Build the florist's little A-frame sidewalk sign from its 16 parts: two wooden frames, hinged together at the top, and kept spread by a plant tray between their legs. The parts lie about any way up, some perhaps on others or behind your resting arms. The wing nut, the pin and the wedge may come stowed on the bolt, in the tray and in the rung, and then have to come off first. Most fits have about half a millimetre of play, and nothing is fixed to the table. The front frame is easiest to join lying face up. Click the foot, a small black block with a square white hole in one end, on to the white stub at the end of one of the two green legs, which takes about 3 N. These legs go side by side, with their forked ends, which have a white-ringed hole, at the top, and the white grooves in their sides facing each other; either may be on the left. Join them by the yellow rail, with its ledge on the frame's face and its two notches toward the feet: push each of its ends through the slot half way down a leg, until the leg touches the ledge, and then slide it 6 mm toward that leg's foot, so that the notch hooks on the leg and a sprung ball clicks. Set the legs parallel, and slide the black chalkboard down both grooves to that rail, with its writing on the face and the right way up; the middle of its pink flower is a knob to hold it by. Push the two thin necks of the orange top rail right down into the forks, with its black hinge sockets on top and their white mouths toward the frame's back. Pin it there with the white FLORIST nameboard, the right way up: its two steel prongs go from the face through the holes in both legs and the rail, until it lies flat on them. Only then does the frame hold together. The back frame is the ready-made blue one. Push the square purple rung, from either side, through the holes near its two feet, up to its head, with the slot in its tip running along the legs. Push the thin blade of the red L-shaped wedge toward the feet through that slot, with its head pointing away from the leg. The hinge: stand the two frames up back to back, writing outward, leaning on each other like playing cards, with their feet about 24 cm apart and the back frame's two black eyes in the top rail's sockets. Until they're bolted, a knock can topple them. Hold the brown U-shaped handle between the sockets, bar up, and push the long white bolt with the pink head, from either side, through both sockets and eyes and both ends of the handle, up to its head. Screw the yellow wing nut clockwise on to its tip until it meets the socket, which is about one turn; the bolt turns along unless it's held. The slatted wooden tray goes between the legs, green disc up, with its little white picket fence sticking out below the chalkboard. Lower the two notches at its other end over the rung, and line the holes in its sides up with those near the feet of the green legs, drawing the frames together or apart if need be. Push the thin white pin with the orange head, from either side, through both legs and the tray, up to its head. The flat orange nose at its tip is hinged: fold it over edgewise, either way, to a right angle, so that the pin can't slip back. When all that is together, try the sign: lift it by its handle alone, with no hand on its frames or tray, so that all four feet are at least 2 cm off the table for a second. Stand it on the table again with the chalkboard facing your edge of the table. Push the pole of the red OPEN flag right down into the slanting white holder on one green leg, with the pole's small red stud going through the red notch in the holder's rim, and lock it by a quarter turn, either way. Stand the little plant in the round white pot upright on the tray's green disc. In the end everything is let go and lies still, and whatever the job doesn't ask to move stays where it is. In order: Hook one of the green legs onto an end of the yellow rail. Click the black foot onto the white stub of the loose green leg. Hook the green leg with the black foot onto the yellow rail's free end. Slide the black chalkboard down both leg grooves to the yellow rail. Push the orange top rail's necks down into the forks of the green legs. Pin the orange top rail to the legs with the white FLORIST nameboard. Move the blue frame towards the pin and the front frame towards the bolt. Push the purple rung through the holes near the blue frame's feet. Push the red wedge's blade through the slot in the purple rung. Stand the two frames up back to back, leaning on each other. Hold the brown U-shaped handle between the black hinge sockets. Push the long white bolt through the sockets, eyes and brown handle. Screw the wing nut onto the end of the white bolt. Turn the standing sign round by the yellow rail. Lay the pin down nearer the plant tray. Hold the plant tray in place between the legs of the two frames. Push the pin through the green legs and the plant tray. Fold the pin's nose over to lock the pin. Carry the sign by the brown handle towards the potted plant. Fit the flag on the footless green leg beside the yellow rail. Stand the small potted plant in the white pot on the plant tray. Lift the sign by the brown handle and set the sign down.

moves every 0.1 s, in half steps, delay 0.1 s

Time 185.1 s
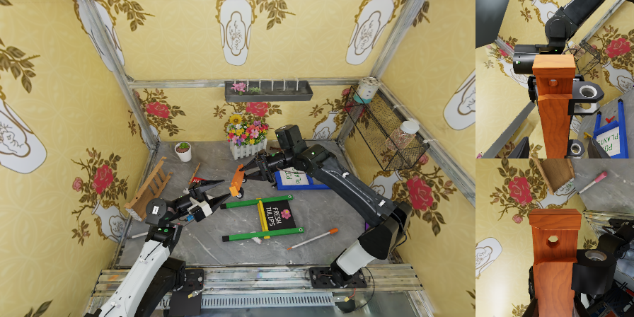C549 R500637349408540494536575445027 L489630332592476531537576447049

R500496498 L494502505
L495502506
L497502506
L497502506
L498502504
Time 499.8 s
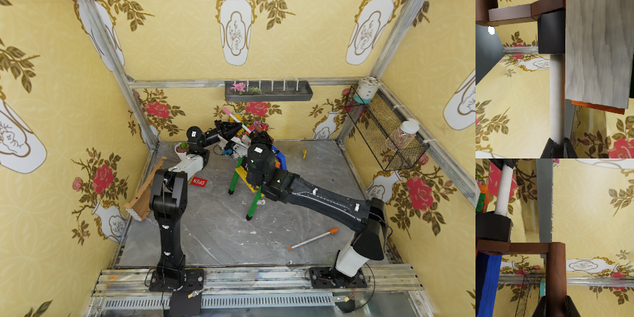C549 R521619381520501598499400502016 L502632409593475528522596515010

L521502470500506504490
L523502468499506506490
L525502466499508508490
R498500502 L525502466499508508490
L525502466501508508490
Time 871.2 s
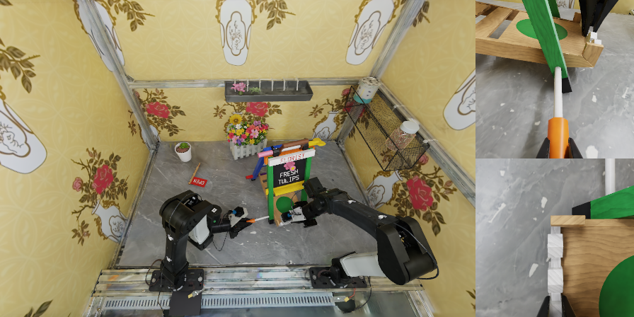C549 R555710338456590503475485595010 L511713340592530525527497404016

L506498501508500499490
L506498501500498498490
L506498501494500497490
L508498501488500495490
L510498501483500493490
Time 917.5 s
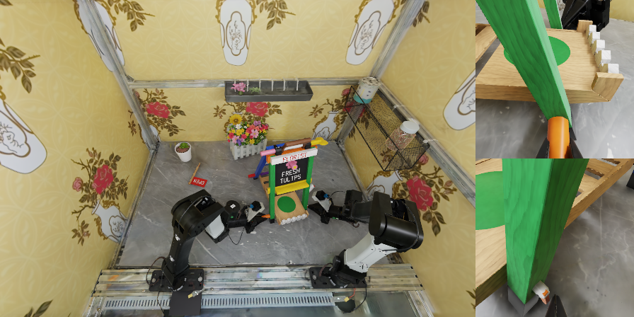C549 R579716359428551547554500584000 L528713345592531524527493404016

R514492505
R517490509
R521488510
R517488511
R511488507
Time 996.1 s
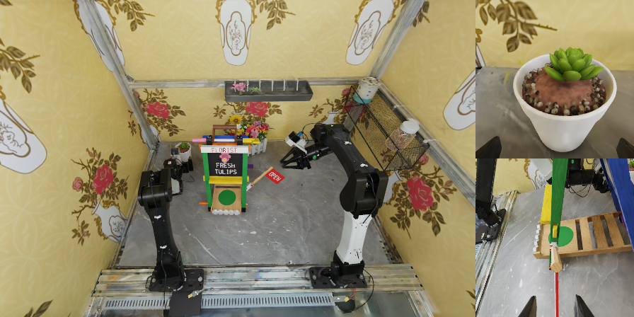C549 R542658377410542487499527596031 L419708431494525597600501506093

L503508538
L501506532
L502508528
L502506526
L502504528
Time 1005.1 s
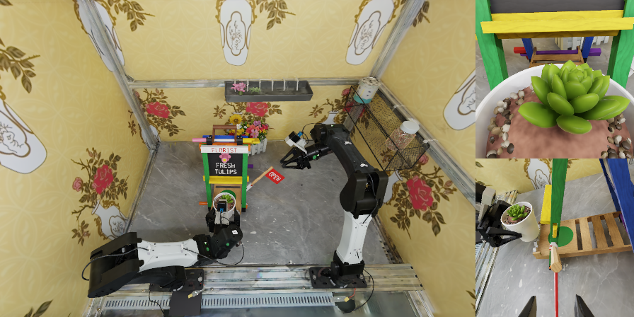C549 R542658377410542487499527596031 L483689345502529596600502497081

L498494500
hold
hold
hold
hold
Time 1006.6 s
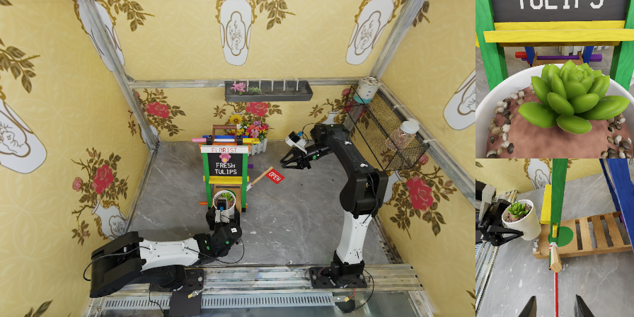C549 R542658377410542487499527596031 L483688347501527596600501499081

L503526530496504498500
L503526530496504498500
L503522530496506498500
L505518530498506498500
L506514528498506498500
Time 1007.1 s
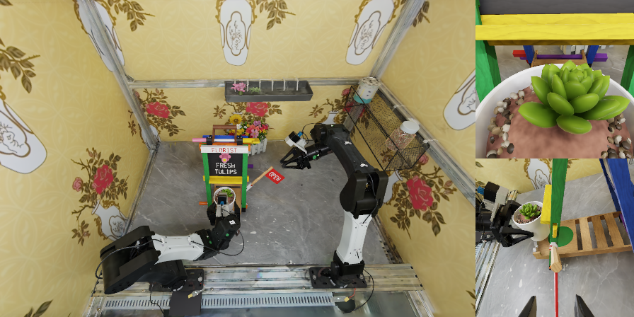C549 R542658377410542487499527596031 L483691352500528596600501499081

L506512526
L506508524
L508508525
L508508523502504496500
L510512523502504496500
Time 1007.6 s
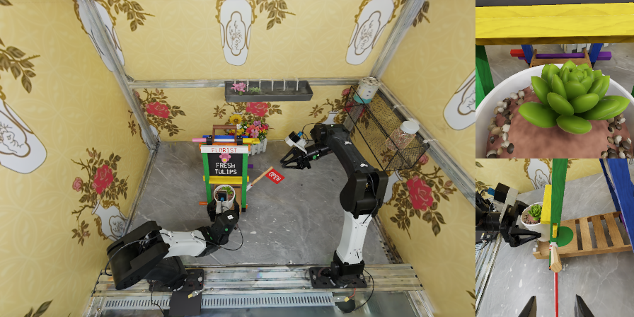C549 R542658377410542487499527596031 L483693357501530595600502499081

L510516519
L510514519501504494500
L508510519503504494500
L506506520503502494500
L506504520503502494500
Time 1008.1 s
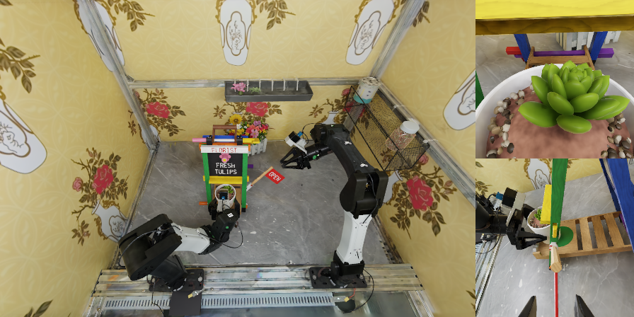C549 R542658377410542487499527596031 L483697360501530595600503498081

L506500522501502494500
L506500526501504494500
L508500527502504496500
L508502527502504496500
L510502521502504496500
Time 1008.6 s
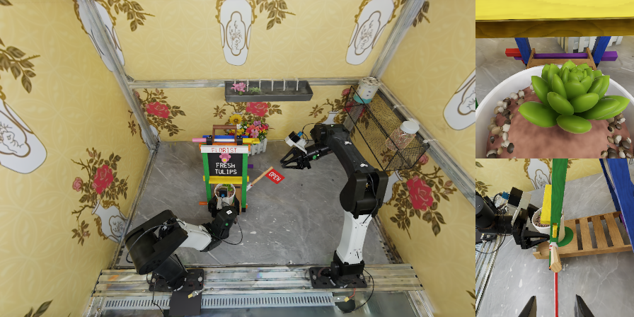C549 R542658377410542487499527596031 L483697364501529596600502499081

L508504517
L507504515
L507506513
L507508511
L507512509
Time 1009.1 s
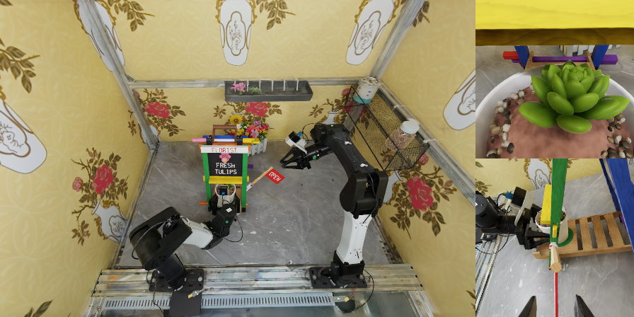C549 R542658377410542487499527596031 L483697366501528596600501499081

L505512510
L505512510
L505512508
L505514506
L504514504
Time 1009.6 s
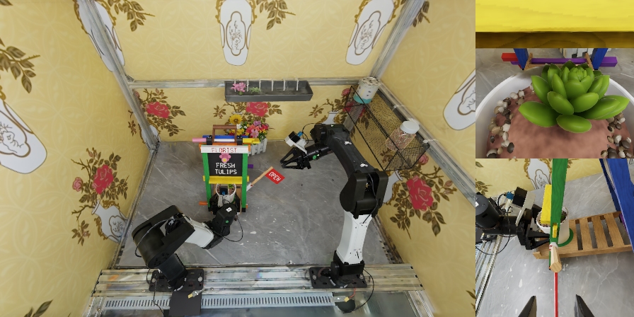C549 R542658377410542487499527596031 L484698367501527596600501499081

L502512504
L502512502
L502512500
L502512500
L500512498
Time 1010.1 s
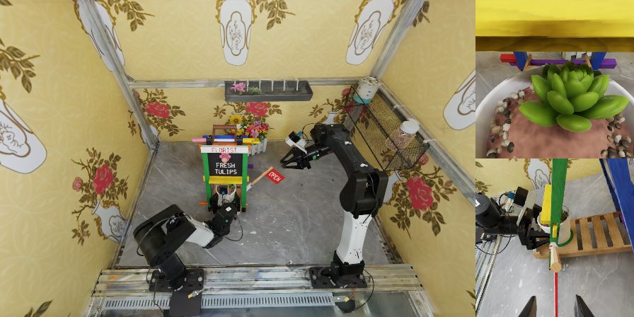C549 R542658377410542487499527596031 L484697368502527596600500498081

L500512498
L500512496
L500512496
L500512496
L500512496
L500512496
L500506498498502502514
L500502498498500500513
L496496496500498500509
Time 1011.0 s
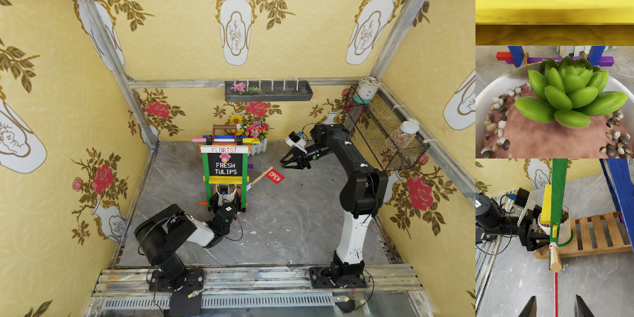C549 R542658377410542487499527596031 L484698368503528596600499497084

L492484497506496499500
L491476489508494499500
L490472481508494499500
L489468465508494499500
L488462453510492499500
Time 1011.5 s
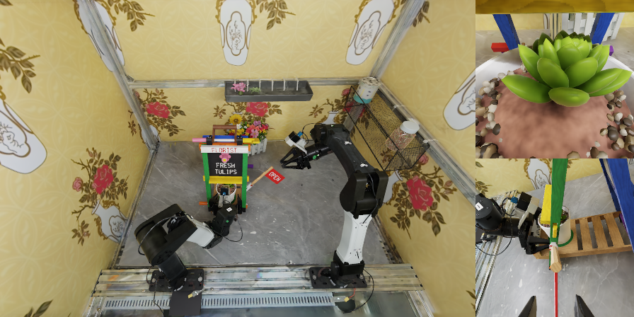C549 R542658377410542487499527596031 L485701366505532595600500494093

L486458449510492499500
L480458450508488499500
L475454448508488501500
L473448442508486501500
L471448440506486503500
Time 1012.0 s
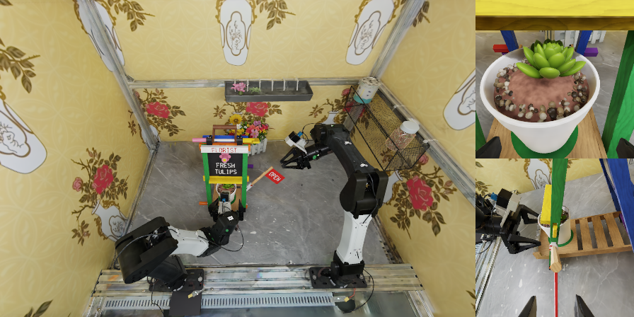C549 R542658377410542487499527596031 L487695356508530595600497492093

L467450445505486506500
L465452449505484508500
L470448450505484508500
L475456468506486505500
L473466484508486505500
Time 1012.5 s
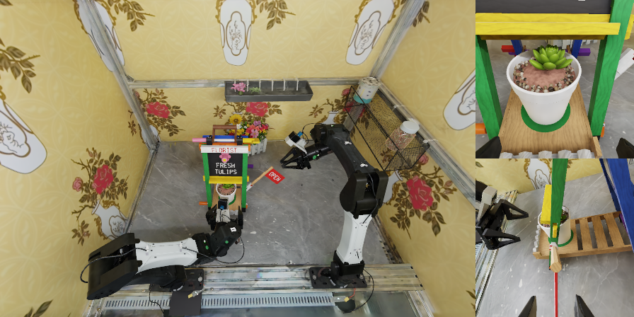C549 R542658377410542487499527596031 L486688345509531595600497492093

L472478496508486505500
L478476500510488503500
L484472501512490501500
L486470503512490499500
L488472503510492497500
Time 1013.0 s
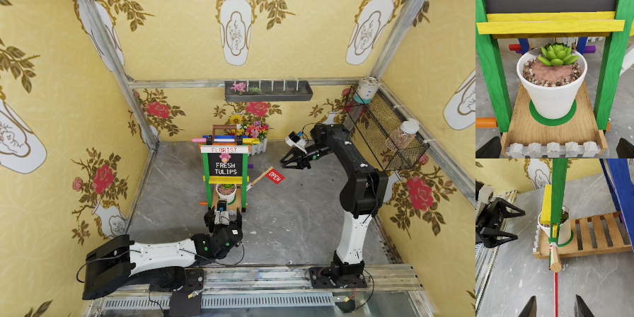C549 R542658377410542487499527596031 L484687343505532595600500495093

L494476503508494497500
L498484500506496499500
L502492500
L502498500
hold
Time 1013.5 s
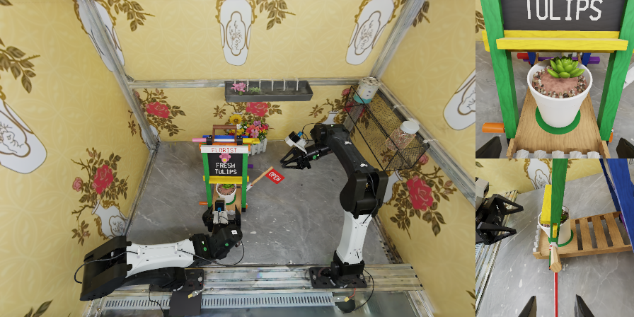C549 R542658377410542487499527596031 L483684344502527596600499499093

hold
hold
hold
hold
hold
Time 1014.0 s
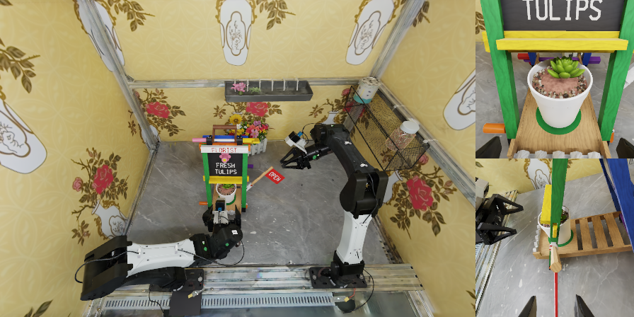C549 R542658377410542487499527596031 L483684344501527596600500499093

hold
L480508500490504495500
L460516499479508490500
L442524499469512485500
L433540496463514487500
L433566488453522494500
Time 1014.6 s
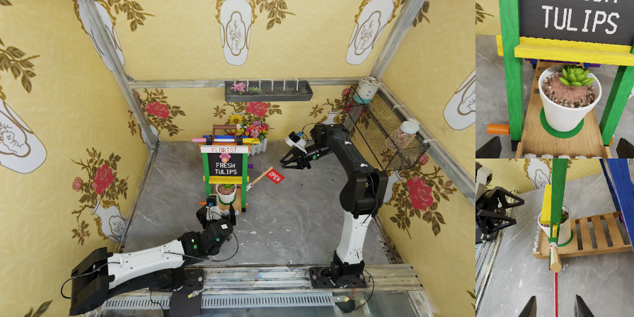C549 R542658377410542487499527596031 L477681345505532595599489498093

L434580484448526497500
L444584485446530497500
L461584487445534493500
L485582493449538492500
L504568500457538488500
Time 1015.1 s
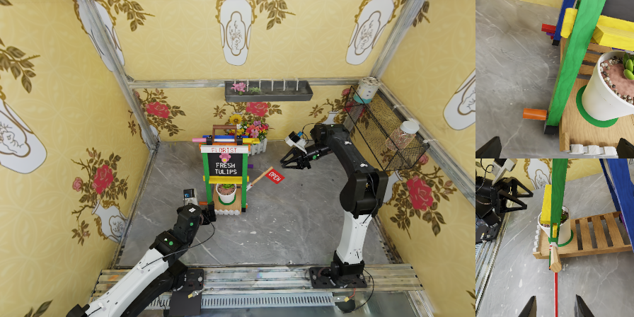C549 R542658377410542487499527596031 L459688348510553584598480501093

L519550510462538483500
L520530522470534481500
L520510520483528483500
L520502520490524483500
L516498519495520484500
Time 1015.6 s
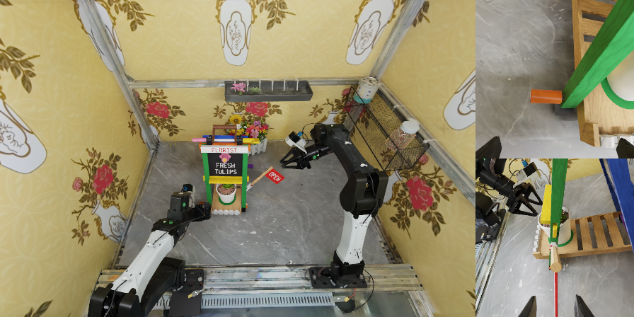C549 R542658377410542487499527596031 L456699351523573564596474496093

L508496523495514484500
L508494519499512488500
L510492517501510490500
L508492517501510490500
L504494520499508490500
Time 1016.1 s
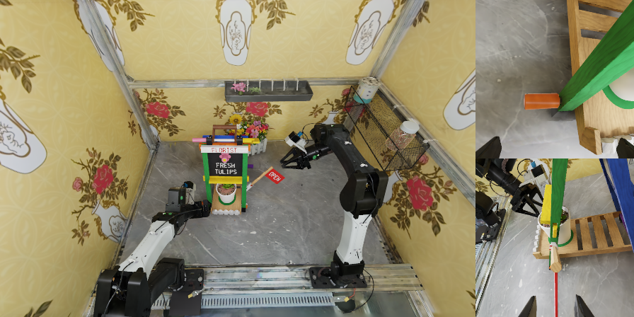C549 R542658377410542487499527596031 L456701353530576558595469492093

L500496520497508490500
L502496518497508490500
L503494514499506490500
L506494505499506492500
L506494501501504494500
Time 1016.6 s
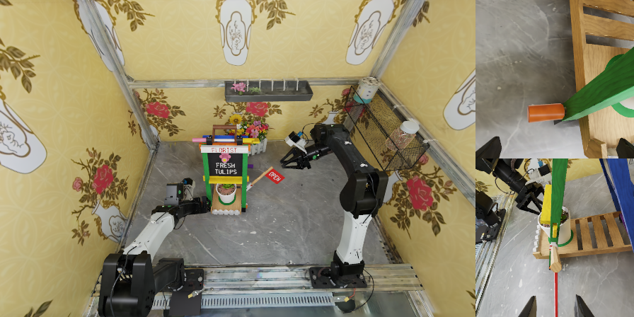C549 R542658377410542487499527596031 L455702356533577554594466492093

L506492501501504494500
L506494499501504494500
L506494499501504494500
L504496500
L502496500
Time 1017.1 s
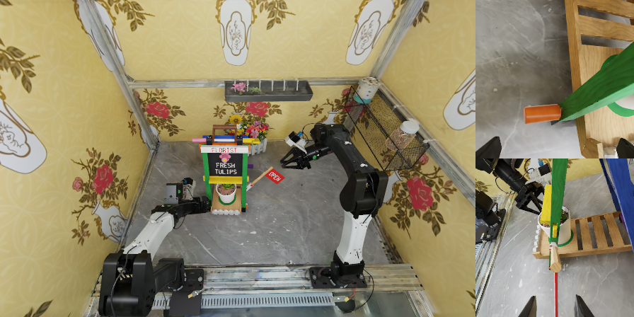C549 R542658377410542487499527596031 L456702357535576554593464490093

hold
hold
hold
hold
hold
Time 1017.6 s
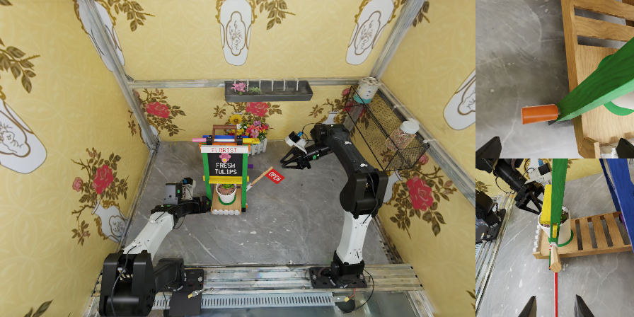C549 R542658377410542487499527596031 L456701357537576554592463489093

L503508506
L505516512
L510522519
L512524523
L510518519
L510516517
L507516515
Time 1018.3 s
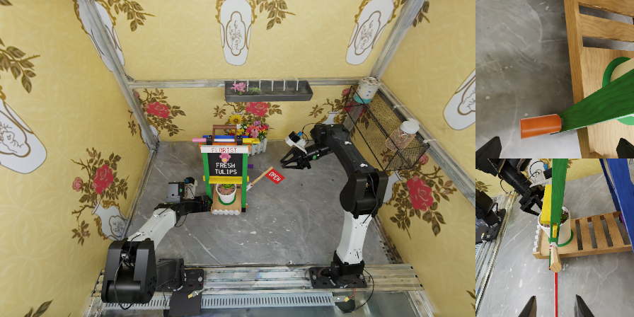C549 R542658377410542487499527596031 L457705359537576553592463489093

L507516509
L507518507
L507520507
L506522505
L506522505498496502495
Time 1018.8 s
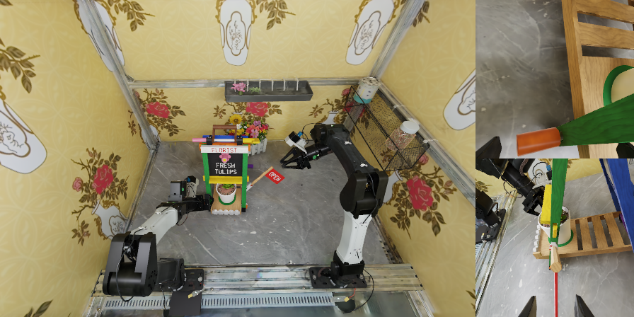C549 R542658377410542487499527596031 L458706362538575554592463488093

L506522505500496502495
L506520501500498502495
L504516500500498502495
L502514496498498502495
L501516494498498502495
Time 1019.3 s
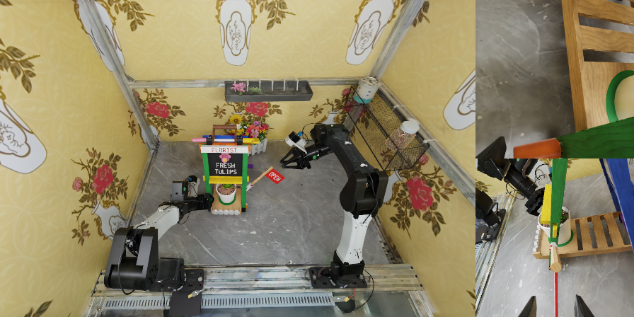C549 R542658377410542487499527596031 L459707364537575555592463488085

L501516492496496502495
L501516492496496502495
L501516492496498500495
L499514492498498500495
L498508496498498500495
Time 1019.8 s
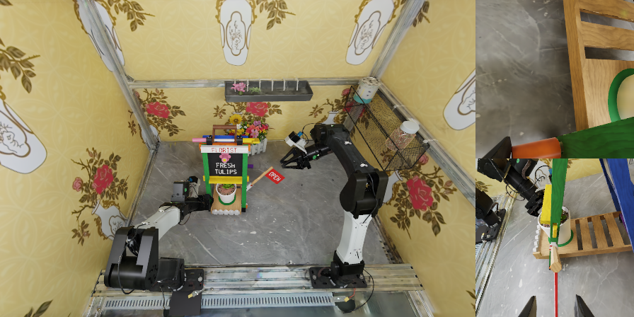C549 R542658377410542487499527596031 L459708363537575555592463489076

L498504498498498500495
L498504498498498500495
L498504496498498500495
L498504496498498500495
L498504496498498500495
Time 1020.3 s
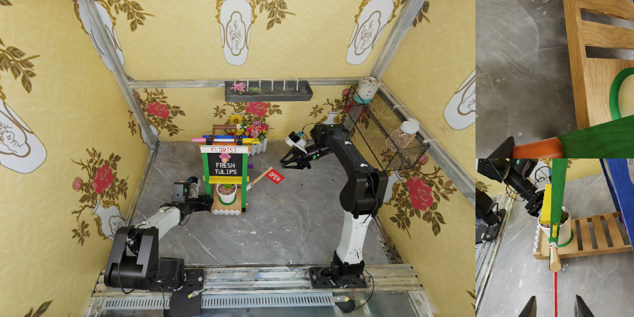C549 R542658377410542487499527596031 L460709363537575555592463488071

L498504496498500500509
L498504496
L500504496
L500504496
L500504496
L500504496
L500502496
L500502496
L500502496
L500502496
L500502496
L500502498
hold
L500502498498500500520
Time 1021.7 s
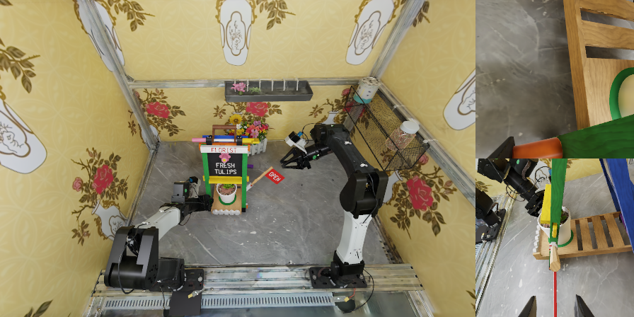C549 R542658377410542487499527596031 L460709363537575555592463488071

L500504498498500500520
L500498502500500500512
L501490510
L503486514508500499500
L503486514508500499500
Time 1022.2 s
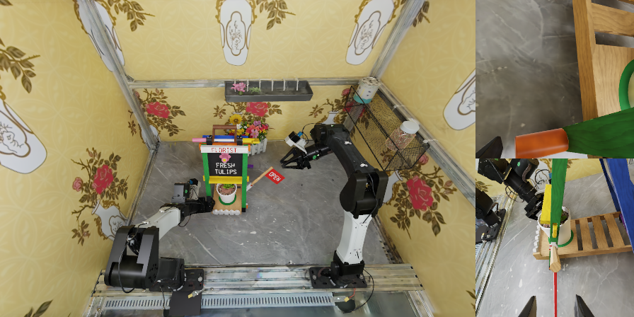C549 R542658377410542487499527596031 L459711361536577552593463490091

L501484512508500499500
L501482510508500499500
L496474502506500499500
L492466495506500499500
L487456485
L482450477
